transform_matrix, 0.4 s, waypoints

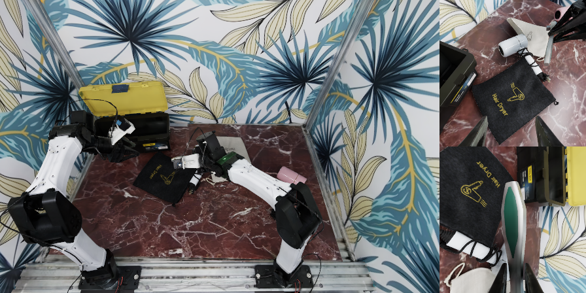R 387 27 188, 56 52 -65, 71 10 69, 15. L 385 248 240, 35 -68 -64, -85 -52 9, 50. Camera -111 -58 886, 62 -2 -78, -1 -100 2
right matrix: -0.425 0.714 0.557 0.387 0.847 0.097 0.523 0.027 0.320 0.694 -0.645 0.188; gripper: 0.015
left matrix: 0.393 -0.852 0.346 0.385 -0.516 -0.516 -0.684 0.248 0.761 0.091 -0.643 0.240; gripper: 0.050

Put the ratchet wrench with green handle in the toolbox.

right matrix: -0.742 0.444 0.502 0.420 0.638 0.240 0.732 0.104 0.204 0.864 -0.461 0.183; gripper: 0.000
left matrix: 0.418 -0.860 0.293 0.373 -0.487 -0.484 -0.727 0.217 0.767 0.161 -0.621 0.213; gripper: 0.052
